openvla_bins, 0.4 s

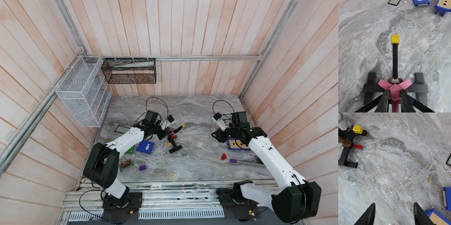R 269 115 809, -35 11 93, 81 -46 36, 52. L 1 112 872, 67 15 73, 45 70 -56, 16. Camera 880, 0 -63 -78

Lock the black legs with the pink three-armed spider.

128 128 128 128 128 128 147 128 131 130 128 128 128 0
